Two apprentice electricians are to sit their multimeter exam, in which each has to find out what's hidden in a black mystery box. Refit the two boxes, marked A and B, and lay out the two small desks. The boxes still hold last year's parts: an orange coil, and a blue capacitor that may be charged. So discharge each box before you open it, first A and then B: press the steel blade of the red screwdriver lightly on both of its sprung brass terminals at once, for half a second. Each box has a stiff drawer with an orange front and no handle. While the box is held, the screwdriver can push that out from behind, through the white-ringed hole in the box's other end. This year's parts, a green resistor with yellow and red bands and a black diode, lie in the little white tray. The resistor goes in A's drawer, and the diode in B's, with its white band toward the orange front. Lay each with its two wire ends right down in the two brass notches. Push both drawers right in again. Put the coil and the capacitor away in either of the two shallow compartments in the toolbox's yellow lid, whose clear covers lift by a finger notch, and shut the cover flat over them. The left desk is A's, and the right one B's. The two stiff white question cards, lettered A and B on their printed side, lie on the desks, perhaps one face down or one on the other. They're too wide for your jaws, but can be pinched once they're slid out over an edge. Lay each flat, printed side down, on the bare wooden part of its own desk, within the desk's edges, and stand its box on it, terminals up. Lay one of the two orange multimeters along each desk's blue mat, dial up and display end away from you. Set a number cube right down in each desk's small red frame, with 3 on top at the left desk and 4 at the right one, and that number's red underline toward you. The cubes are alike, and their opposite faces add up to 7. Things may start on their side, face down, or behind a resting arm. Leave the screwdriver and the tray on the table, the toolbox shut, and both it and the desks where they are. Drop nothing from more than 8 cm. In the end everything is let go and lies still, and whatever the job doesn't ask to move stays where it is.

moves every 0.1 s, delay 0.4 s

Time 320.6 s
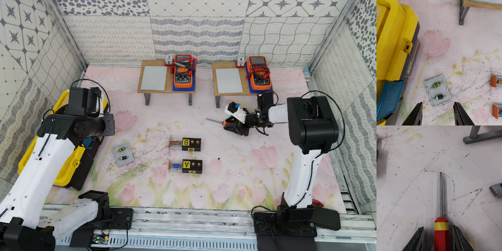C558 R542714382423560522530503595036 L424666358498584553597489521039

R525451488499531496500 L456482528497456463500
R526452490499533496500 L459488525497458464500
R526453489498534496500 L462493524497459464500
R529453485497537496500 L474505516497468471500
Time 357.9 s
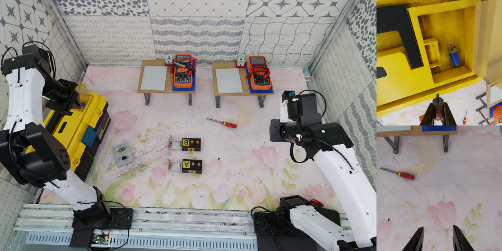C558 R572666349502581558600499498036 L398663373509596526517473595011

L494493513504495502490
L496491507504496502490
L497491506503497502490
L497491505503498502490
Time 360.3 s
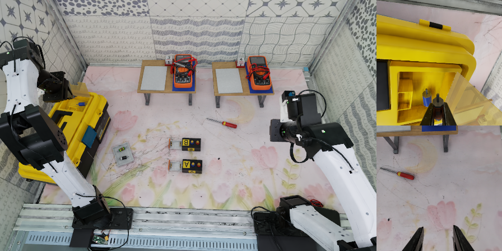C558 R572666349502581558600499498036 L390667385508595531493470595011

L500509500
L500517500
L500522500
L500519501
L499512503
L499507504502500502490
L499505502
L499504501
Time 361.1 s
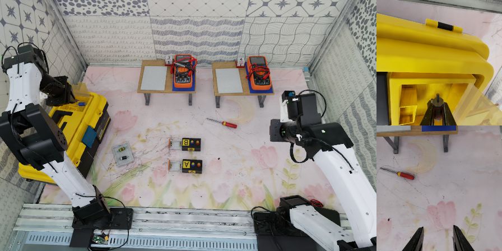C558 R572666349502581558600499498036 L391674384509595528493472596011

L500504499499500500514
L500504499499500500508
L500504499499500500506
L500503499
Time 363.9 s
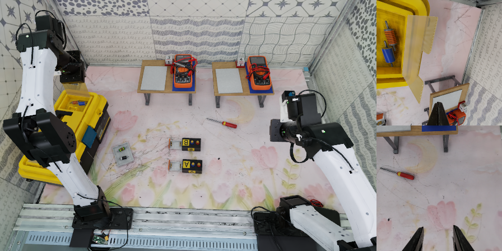C558 R572666349502581558600499498036 L407652397498589545491455589000

L496491501504498501500
L498491501503499501500
L499494500
hold
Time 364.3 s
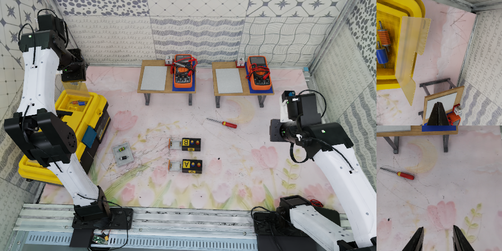C558 R572666349502581558600499498036 L406651398495588547488453587000

hold
hold
L499508500
L498516500
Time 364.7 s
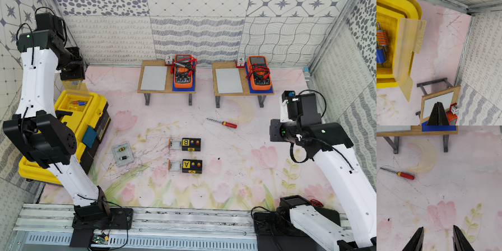C558 R572666349502581558600499498036 L405649398494587549488451586000

L498525499
L498528500
L497525499
L496521497
L495513489
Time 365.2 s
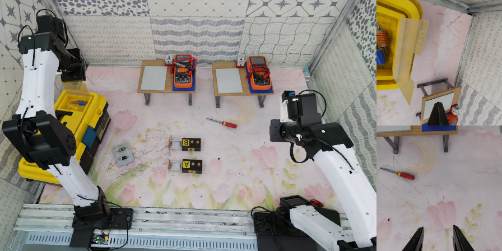C558 R572666349502581558600499498036 L405654397495588548488452587000

L494507483
L494501478
L496498477
L497501476
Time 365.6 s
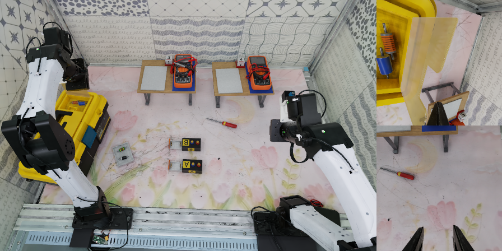C558 R572666349502581558600499498036 L404661395494587548487452586000

L498507475
L499514476
L499518478
L499521482
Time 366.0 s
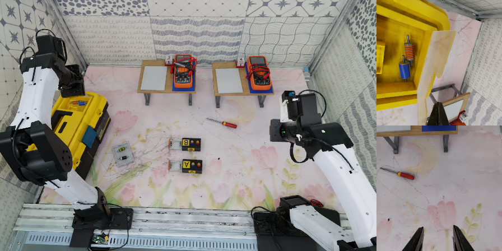C558 R572666349502581558600499498036 L402659388492586550486449585000

L499523484
L500522490
L501520494
L501517498
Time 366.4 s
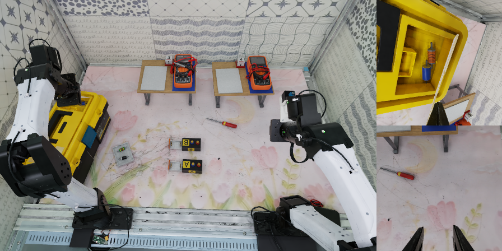C558 R572666349502581558600499498036 L401662380492587549486450586000

L501516499
L501514500
L501512501
L502509501
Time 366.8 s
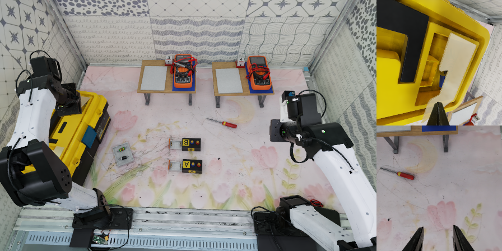C558 R572666349502581558600499498036 L400668377493587549486451586000

L502507500
L502506499
L502506498
L502506498
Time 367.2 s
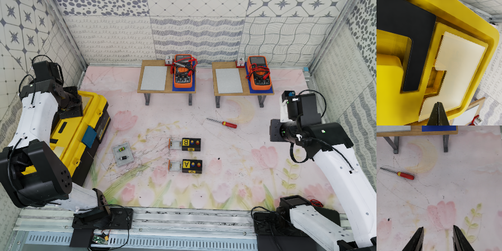C558 R572666349502581558600499498036 L400671377493587550486450585000

L502505498
L502503499
L501503499
L501503499
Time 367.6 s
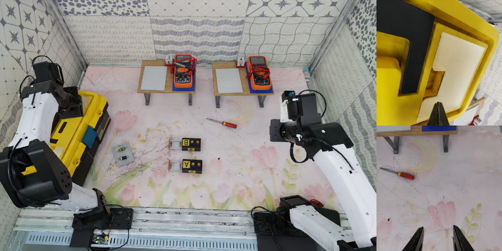C558 R572666349502581558600499498036 L400671377493587550487450586000

L501503499
L501503499
L501503499
L501503499
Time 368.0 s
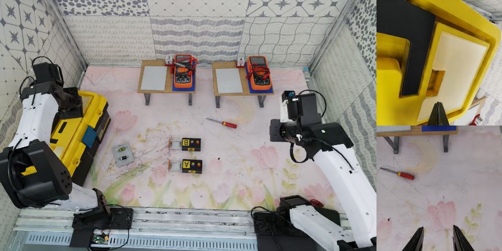C558 R572666349502581558600499498036 L400671377494586550488449585000

L501503499
L501503499
L501503499
L501503499
L501503499
L501502499
L501503499
L501502499
L501502499
L501502499
L500502499
L500502499
L500491498
L500479496
L505472494497507503519
L507466494497514507519
L512475493495530514514
L517489489491544520500
L522500486489554523500
L522501486489559524500
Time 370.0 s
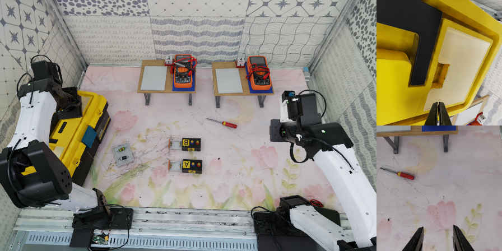C558 R572666349502581558600499498036 L401667375496589546491453588017

L520502486490562523500
L518503486491563523500
L517504486492564522500
L518505486492565521500
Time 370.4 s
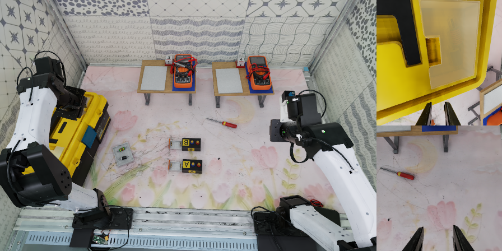C558 R572666349502581558600499498036 L408668370501593537539465586018

L518507485492566519500
L518508485492566517500
L517509485492566515500
L517510485492566514500
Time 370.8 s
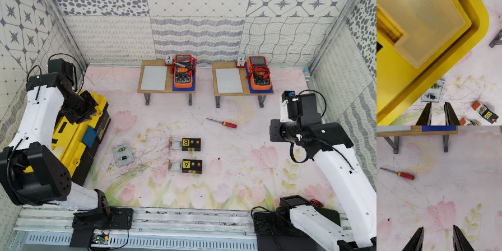C558 R572666349502581558600499498036 L417671364505597524590485541018

L518515485492567512500
L518521485492567510500
L516538488494562508500
L514553492495557507500
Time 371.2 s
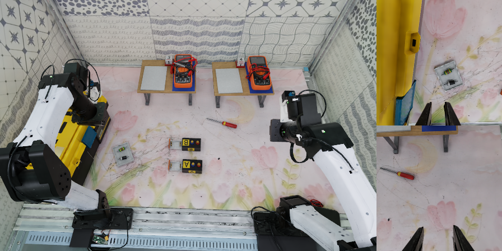C558 R572666349502581558600499498036 L424676358505599511598498478018

L507557500499540505500
L503554512504525503500
L498539521509513501500
L498528525511507501500
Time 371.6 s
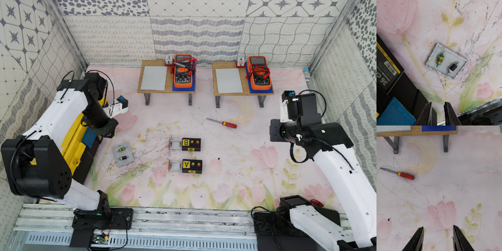C558 R572666349502581558600499498036 L429688351502600496572496431018

L498512525511504501500
L499502522509502501500
L498497518507501501500
L498496514506501501500
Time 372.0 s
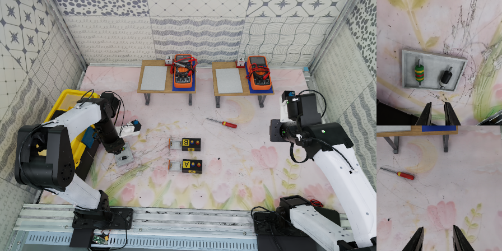C558 R572666349502581558600499498036 L430705348500600492557493418018

L498496512505501501500
L498496511504501501500
L499495509504500501500
L499495508
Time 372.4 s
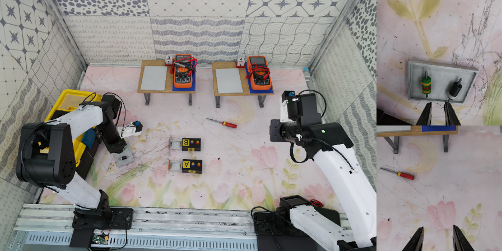C558 R572666349502581558600499498036 L430707351500600496556497417018

L499496507
L500496506
L500496504
L500497502
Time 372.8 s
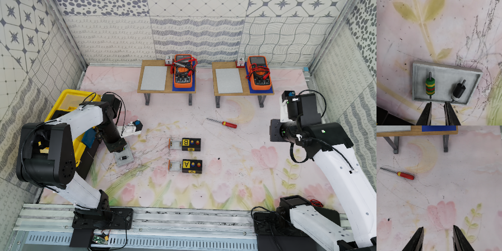C558 R572666349502581558600499498036 L430707352499600498556499417018

hold
hold
hold
L501499503500503500500
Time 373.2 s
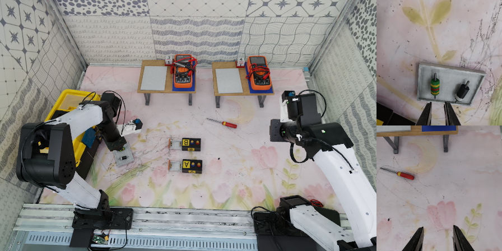C558 R572666349502581558600499498036 L430706353499600500556500417018

L502499507500505500500
L502499506500505500500
L501502502498503500500
L500516497497502500500
L499527496496501500500
L499531495497501500500
L499531494497501500500
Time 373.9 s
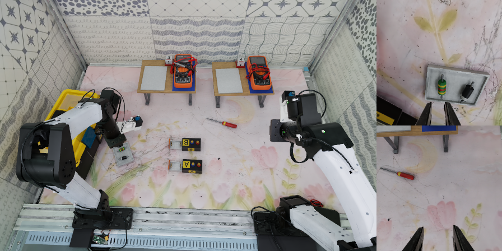C558 R572666349502581558600499498036 L430704356499600503553503416018

L500522495
L500514497
L500511496
L500510493497500500500
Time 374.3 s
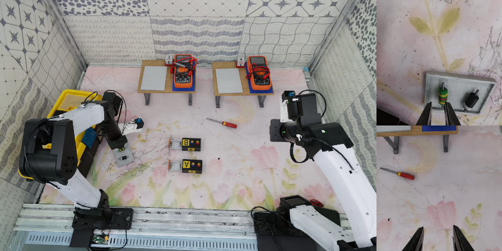C558 R572666349502581558600499498036 L430710356499600501553502415018

L500510492496500500500
L500510491496500500500
L500510491496500500500
L500509491496500500500
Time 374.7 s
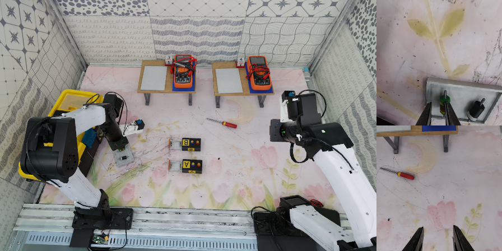C558 R572666349502581558600499498036 L430711357499600503553503415018

L500509491496500500482
L500509490496500500482
L498509493497500501494
L498509494497500501500
L498509494497500501500
